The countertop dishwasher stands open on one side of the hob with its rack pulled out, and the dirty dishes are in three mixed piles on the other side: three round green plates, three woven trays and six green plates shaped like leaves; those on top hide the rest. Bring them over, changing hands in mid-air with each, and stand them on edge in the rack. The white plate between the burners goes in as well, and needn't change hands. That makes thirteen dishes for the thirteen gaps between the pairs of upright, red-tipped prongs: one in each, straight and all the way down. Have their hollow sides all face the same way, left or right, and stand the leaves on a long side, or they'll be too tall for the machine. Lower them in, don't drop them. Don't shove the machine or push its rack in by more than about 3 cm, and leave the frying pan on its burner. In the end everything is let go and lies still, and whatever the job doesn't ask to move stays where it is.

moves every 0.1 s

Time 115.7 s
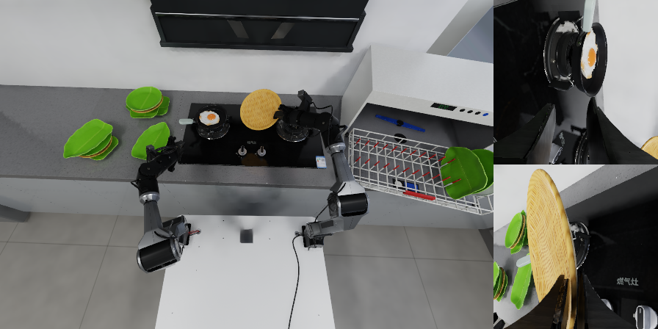C561 R532656396441550564567574505007 L433679374527548584522412543026

R541485501507505494494 L457530507490492505500
R540482500508505494494 L457529505490493504500
R540481500509505494494 L457528503491493504500
R540481499509506494494 L457527500491493504500
R540481498509506494494 L458526498491494503500
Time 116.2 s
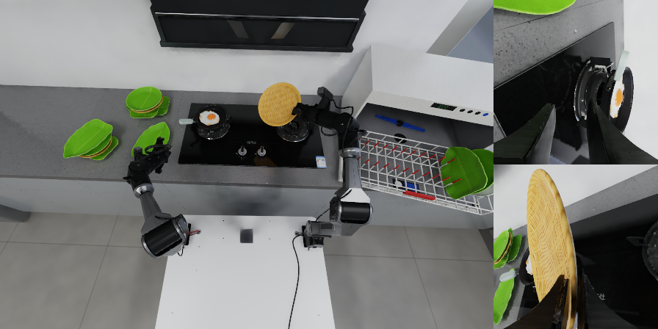C561 R550648395451547573575566507007 L416687375515557580524419554026

R539480496509506494494 L458526496491494503500
R538479496509506493494 L458526495492494502500
R537479495509506493494 L459525493492494502500
R536478494509507493494 L459524491492494502500
R537479493509507493494 L460524489493495502500
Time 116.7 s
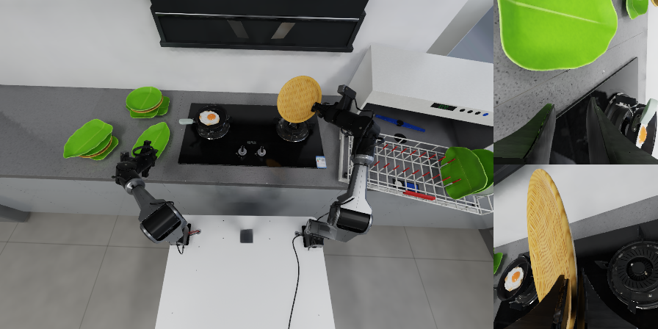C561 R566639391464543583583555507007 L399694373505565576523425562026

R537479493508507493494 L461524488493495502500
R537479492508508492494 L461524488494495502500
R536479492508508492494 L462524487494495502500
R536479491508508492494 L465528492494495501500
R537479491508508491494 L468532497495495502500
